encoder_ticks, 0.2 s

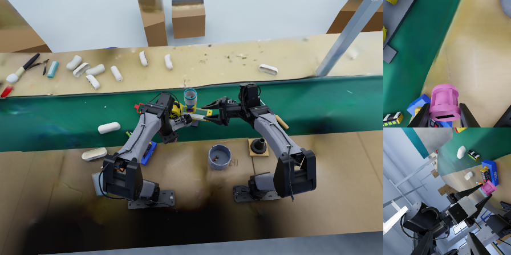R joints 9 74 54 -21 -64 85, 279 -24 244, 17 95 -28, -58 -13 -80, 41. L joints -20 78 65 -68 8 45, 234 127 131, 9 -16 -98, -91 -42 -1, 33. Camera -193 49 982, 48 -1 -88, -6 -100 -2
2156,2885,2665,1807,1316,3012,41,1823,2938,2787,1276,2137,2564,33

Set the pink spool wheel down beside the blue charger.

2161,2862,2639,1791,1298,3019,40,1754,2970,2705,1223,1954,2474,0
